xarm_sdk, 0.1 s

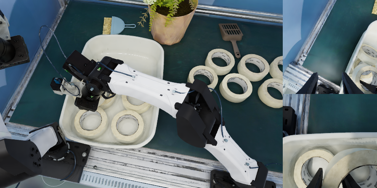R 154 255 100, -5 48 -88, 100 7 -2, 29. L 189 420 262, 43 23 -87, 49 -87 1, 42. Camera -117 -1 746, 47 9 -88, 19 -98 0
right.set_servo_cartesian([153.7, 255.0, 99.8, -178.8, -28.8, 93.1])
right.set_gripper_position(263)
left.set_servo_cartesian([188.8, 420.1, 261.6, 179.4, -29.2, 29.3])
left.set_gripper_position(381)

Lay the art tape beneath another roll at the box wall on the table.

right.set_servo_cartesian([184.2, 232.4, 140.7, -180.5, -30.5, 90.7])
right.set_gripper_position(0)
left.set_servo_cartesian([188.8, 420.0, 261.5, 179.3, -29.2, 29.3])
left.set_gripper_position(379)
